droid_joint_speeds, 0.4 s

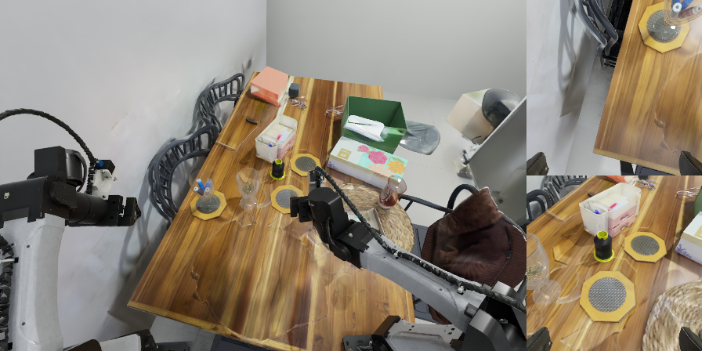R joints 35 76 51 -5 26 14, 369 -141 221, 89 9 -44, 10 -100 0, 93. L joints 13 78 98 -85 6 12, 274 353 303, 44 -1 -90, -2 -100 0, 93. Camera -58 12 825, 64 -3 -76, -4 -100 0

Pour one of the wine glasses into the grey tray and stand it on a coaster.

[0.18, 0.39, -0.12, 0.75, 0.14, -0.07, 0.00, 0.00, 0.00, 0.00, 0.00, 0.00, 0.00, 0.00]
